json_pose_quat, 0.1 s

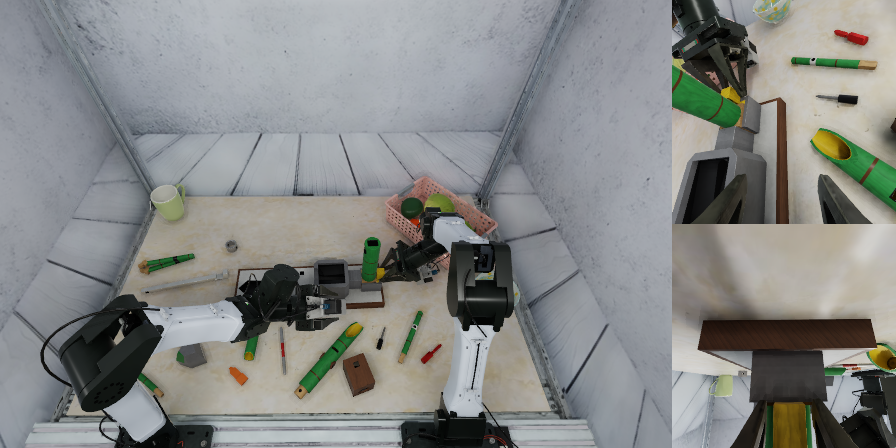R 386 -198 70, -3 70 -71, -100 -4 1, 32. L 268 -59 109, 29 -80 -53, -89 -2 -45, 53. Camera -127 -64 881, 65 0 -76, -1 -100 0
{"right": {"position": [0.386, -0.198, 0.070], "rotation": [0.260, -0.664, 0.644, 0.276], "gripper": 0.032}, "left": {"position": [0.268, -0.059, 0.109], "rotation": [0.159, 0.550, -0.681, 0.456], "gripper": 0.053}}

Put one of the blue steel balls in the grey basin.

{"right": {"position": [0.386, -0.197, 0.075], "rotation": [0.268, -0.664, 0.641, 0.277]}, "left": {"rotation": [0.159, 0.550, -0.681, 0.457], "gripper": 0.052}}
